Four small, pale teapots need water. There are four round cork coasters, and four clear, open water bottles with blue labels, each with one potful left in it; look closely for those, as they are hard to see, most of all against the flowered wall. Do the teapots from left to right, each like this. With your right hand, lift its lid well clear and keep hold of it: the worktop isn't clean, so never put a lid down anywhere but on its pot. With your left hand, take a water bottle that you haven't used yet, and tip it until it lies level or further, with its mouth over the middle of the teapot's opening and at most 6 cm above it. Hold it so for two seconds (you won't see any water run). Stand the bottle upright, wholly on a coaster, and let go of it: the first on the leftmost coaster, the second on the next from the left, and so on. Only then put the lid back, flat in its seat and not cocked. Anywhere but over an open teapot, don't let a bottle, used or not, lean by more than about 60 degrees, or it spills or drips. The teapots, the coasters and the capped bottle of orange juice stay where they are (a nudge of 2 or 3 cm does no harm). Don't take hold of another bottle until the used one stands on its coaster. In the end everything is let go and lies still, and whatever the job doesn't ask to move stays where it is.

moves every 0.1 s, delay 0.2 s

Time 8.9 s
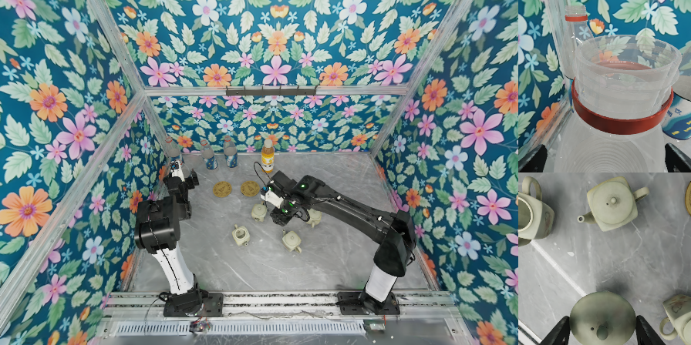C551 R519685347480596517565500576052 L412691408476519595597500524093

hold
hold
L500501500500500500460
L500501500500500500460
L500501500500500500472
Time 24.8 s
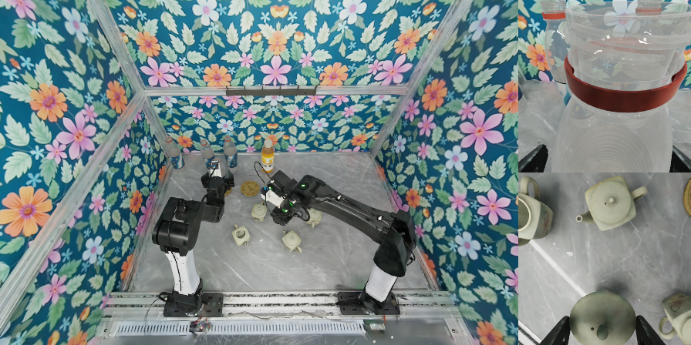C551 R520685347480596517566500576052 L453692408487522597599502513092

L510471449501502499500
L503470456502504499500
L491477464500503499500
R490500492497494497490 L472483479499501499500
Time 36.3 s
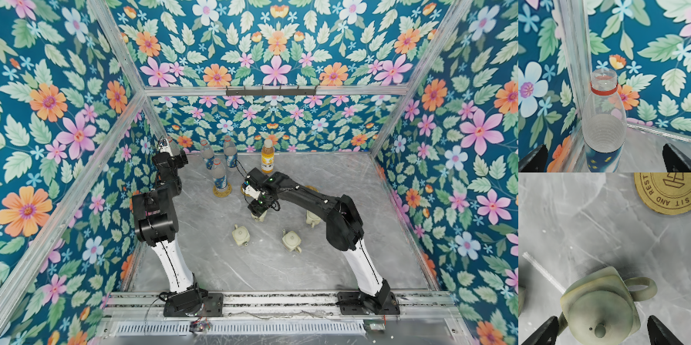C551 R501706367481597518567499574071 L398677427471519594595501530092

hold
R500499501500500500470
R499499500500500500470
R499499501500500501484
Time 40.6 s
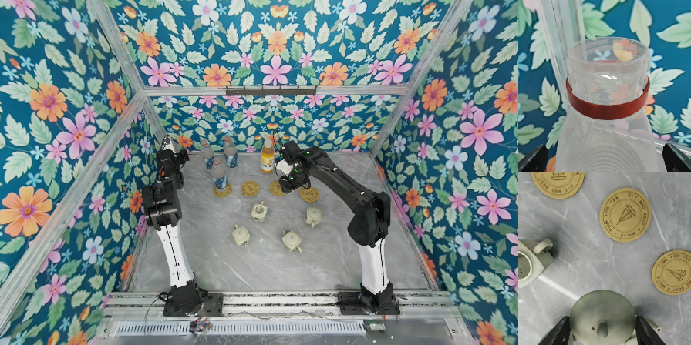C551 R530685380486597522583500555052 L392691444471519594595501530092

R499503499
R500503500
R501503500
R501503500
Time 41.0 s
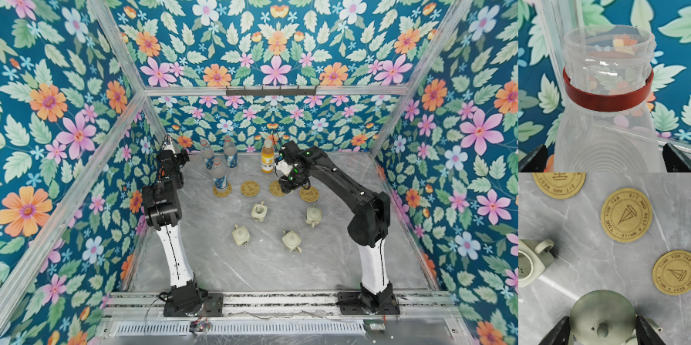C551 R530685380486597522583500555052 L392692444471520593595501530092

R501503500
R501503500
R501502500
R500502501
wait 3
L500499500500500500460
L500499500500500500460
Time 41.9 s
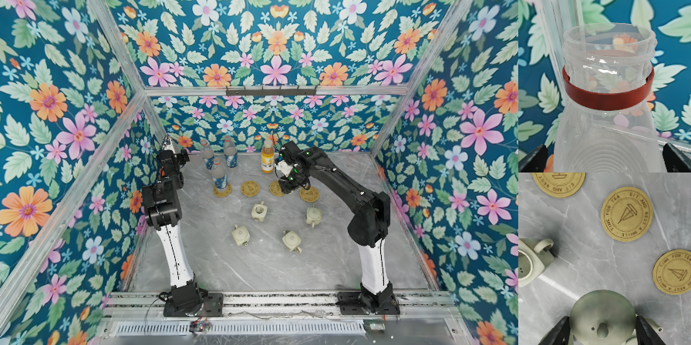C551 R530685379486597521583500555052 L392692444471520593595501530092

L500499500500500500473
L500499500500500500486
L500499500500500500487
L500499500500500500487
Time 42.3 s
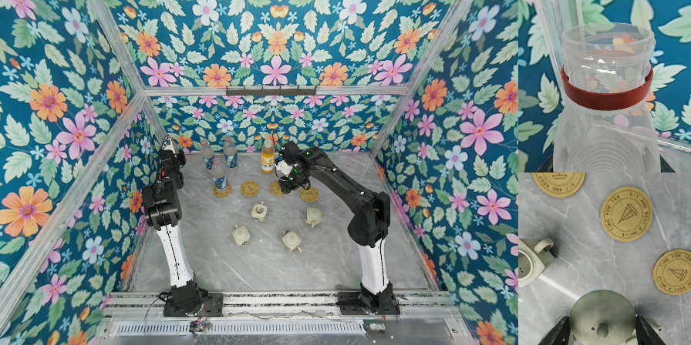C551 R530685379486597521583500555052 L392692444471520593595501530059

L501485500503501501490
L503471500505502502490
L509457494506506505490
L517443489506509508490
L529436473504513511490
L538433460502516512490
L547444446499520513490
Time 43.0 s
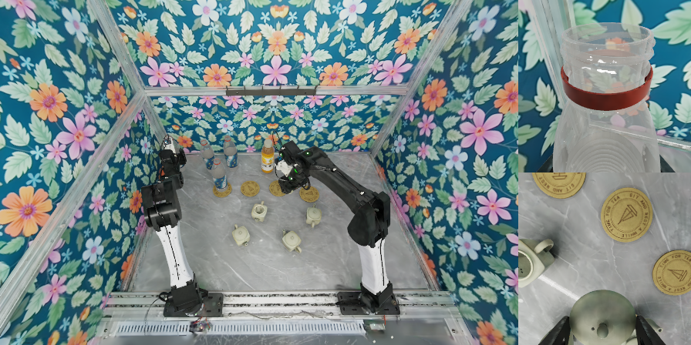C551 R530685380486597522583500555052 L395688442475520595597504525059

L552458439496521513490
L556476433493522513490
L558487431491523512490
L560495431490523512490
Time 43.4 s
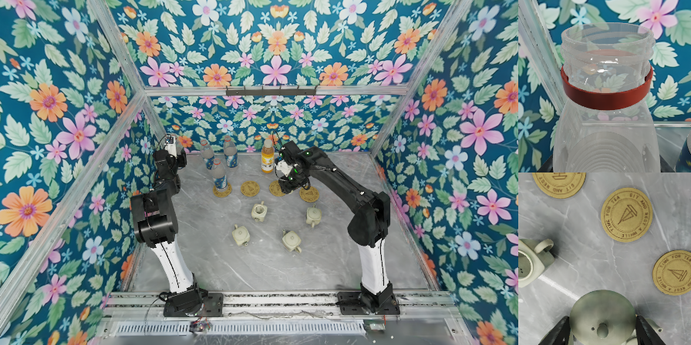C551 R530685380486597522583500555052 L408673423491522597599516506059

L562498432490524511490
L564502434491524511490
L564506435491523511490
L565511440492523511490
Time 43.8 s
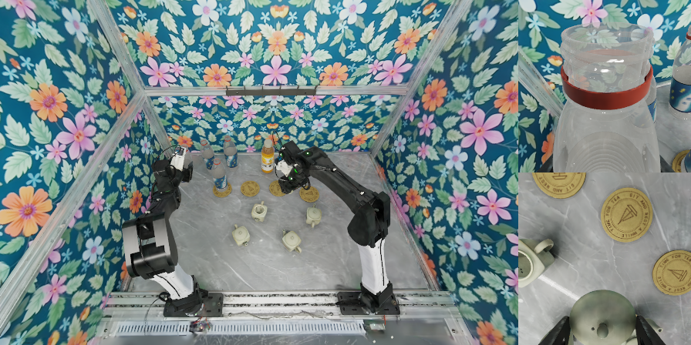C551 R530685380486597522583500555052 L423671405506530595596525486059

L566514445492522512490
L568519454493522513490
L568524459492521514490
L566530465493519518490
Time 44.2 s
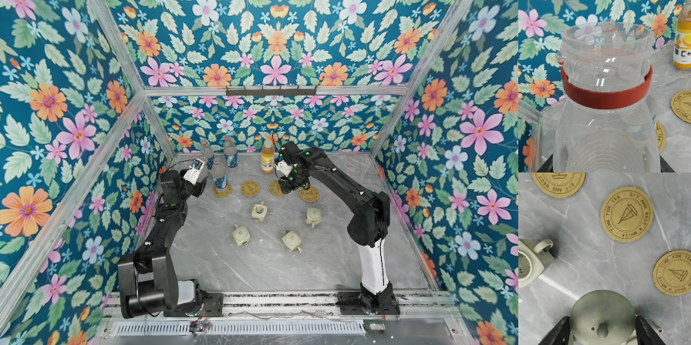C551 R530686380486597521583500555052 L443671388523537590587534463059

L561533469493516521490
L554535473495514525490
L547535476497511528490
L526538482499506532490
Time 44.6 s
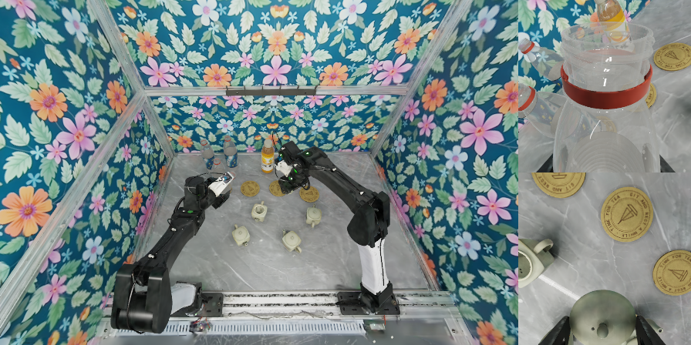C551 R530686380486597521583500555052 L468677378538547579568544441059

L509542487499501535490
L490543492499497538490
L482539493499496540490
L479529494500496539490
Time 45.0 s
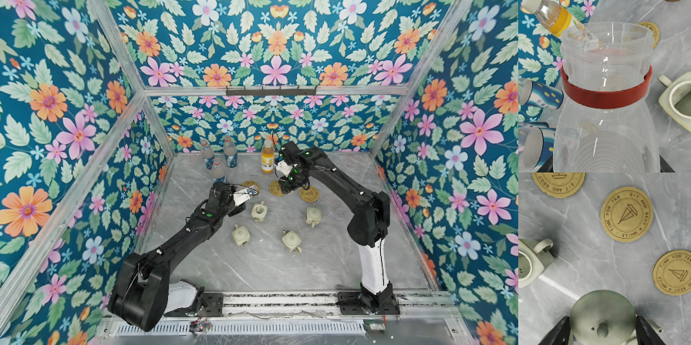C551 R530686380486597521583500555052 L482688373530559575541563434059

L478520495501496538490
L479509497502496535490
L481502499503496534490
L484495500504496533490
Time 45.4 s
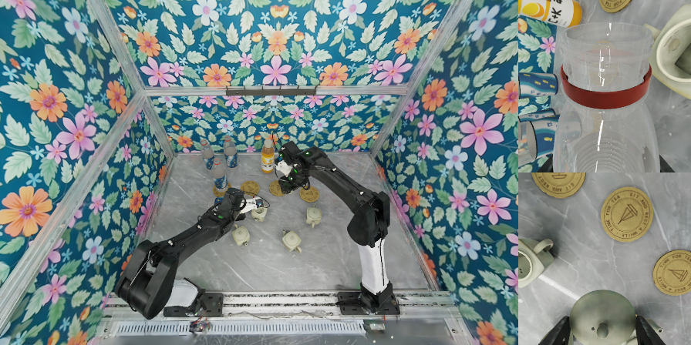C551 R530686380486597521583500555052 L479696371510567574519572433059

L485493500504496532490
L488492498504497531490
L490491498503497530490
L496492498503498524490
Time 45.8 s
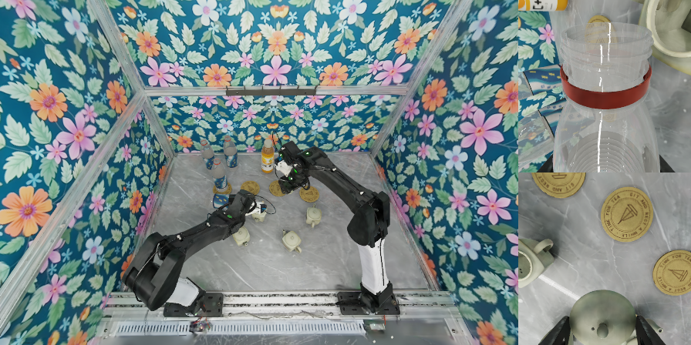C551 R530686380486597521583500555052 L478695371491564576496576435059

L502492499502499519490
L499494498502498513490
L495495498501497509490
L491497497501497506490
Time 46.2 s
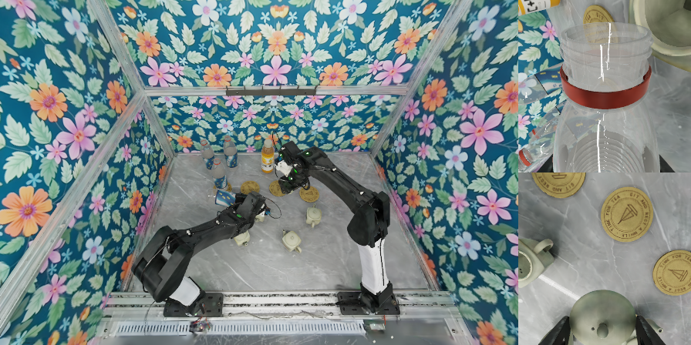C551 R530686380486597521583500555052 L481694372480559578477575437059

L491497497501497505490
L492498497501497504490
L492498497501497504490
L494499497500497503490
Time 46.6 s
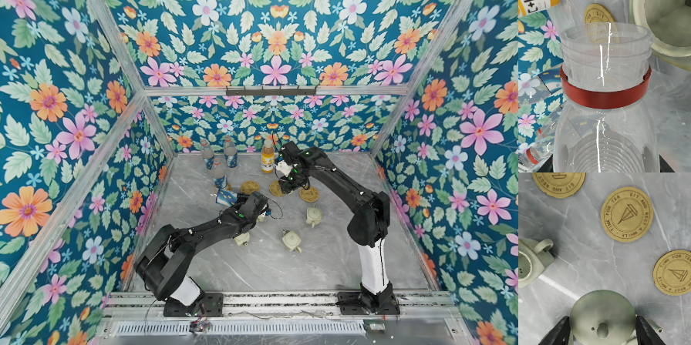C551 R530686380486597521583500555052 L480693372478558578476574438059

L496499498
L498499498
hold
L501498501
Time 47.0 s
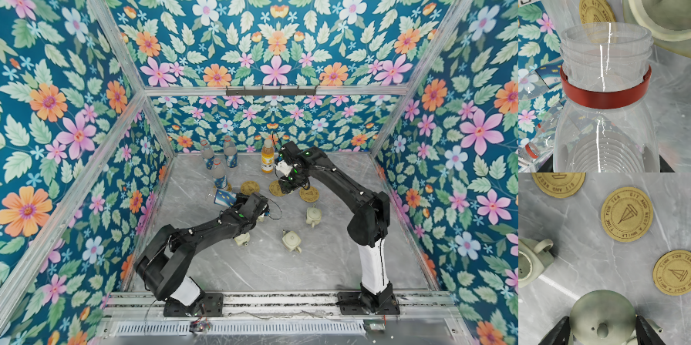C551 R530686380486597521583500555052 L478693371474558578474573437059

L502498501
L502498501
hold
hold
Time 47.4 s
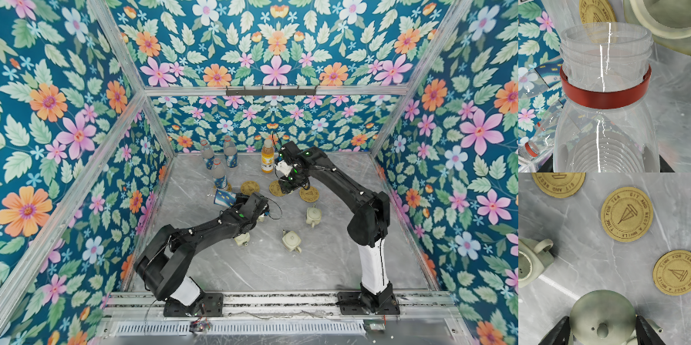C551 R530686380486597521583500555052 L478693371474557578475574437059

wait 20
L508503499498503487490
L516505498495505474490
L514500499495504465490
L509494500497502461490
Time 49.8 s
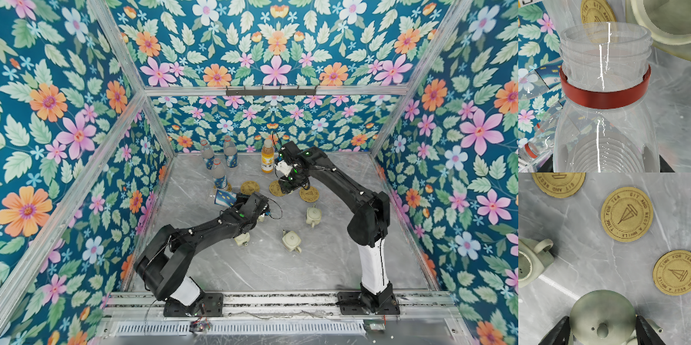C551 R530686380486597521583500555052 L480693371477559577477574436059

L506493499497501462490
L509496498497502464490
L513497497497503465490
L515496497497503465490
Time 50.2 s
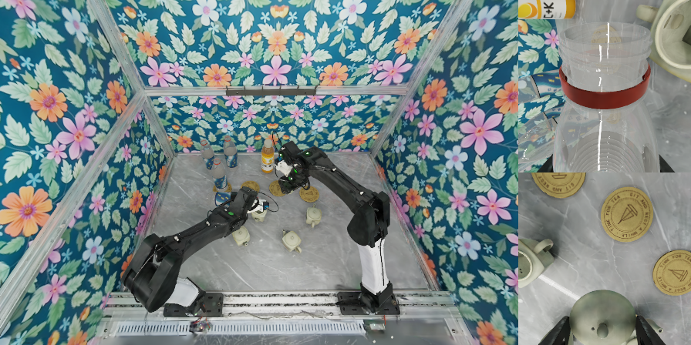C551 R530686380486597521583500555052 L481691371498566575503575434059

L517493496497503465490
L518490495497504465490
L517483496498503464490
L515477498499503464490
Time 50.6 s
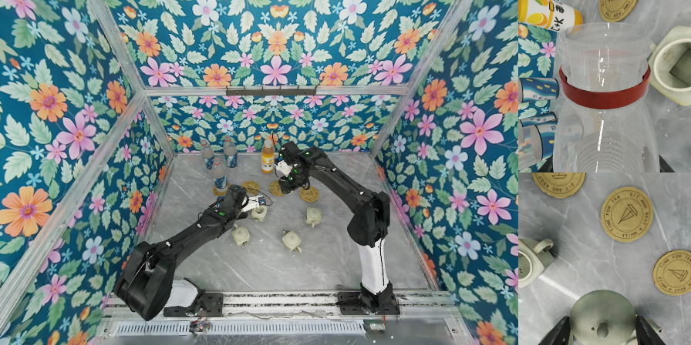C551 R530686380486597521583500555052 L482691371517568572525567431059

L511460508504500461490
L507447517509497459490
L501442530514491458490
L498439540518486458490
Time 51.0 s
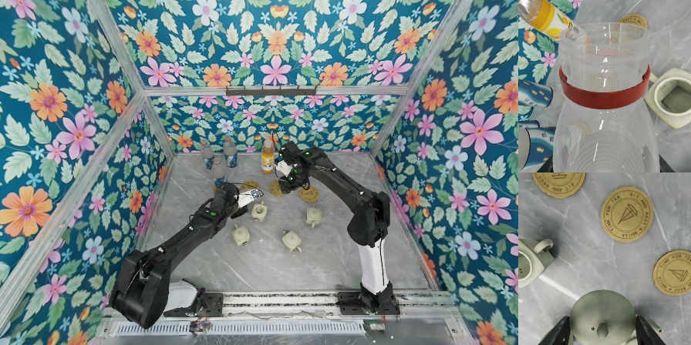C551 R530686380486597521583500555052 L484686372534561572547555431059

L500453546517484461490
L502468550514484464490
L504480547512485468490
L504479544512485471490
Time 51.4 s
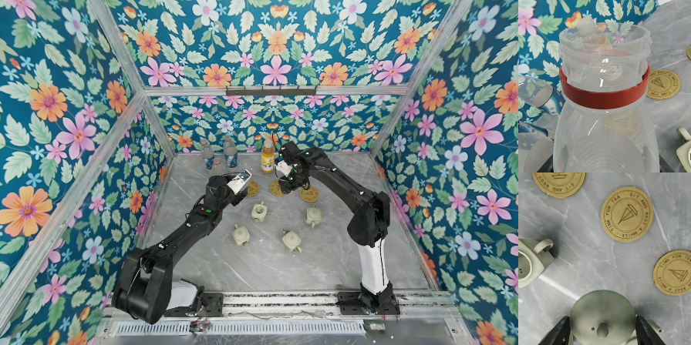C551 R530686380486597521583500555052 L483675383539539583575539446059

L504471539515485474490
L504468536516486476490
L506471531515487477490
L505476529514488478490
